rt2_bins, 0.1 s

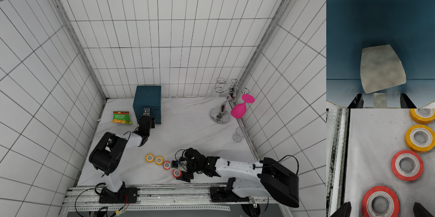R 115 -27 38, 3 65 -76, 100 -5 -1, 79. L 453 160 115, 92 -2 -38, -2 -100 0, 47. Camera -107 55 875, 64 0 -76, -1 -100 -1

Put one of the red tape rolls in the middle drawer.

0 128 128 128 128 128 128 32 128 128 128 128 128 128 128
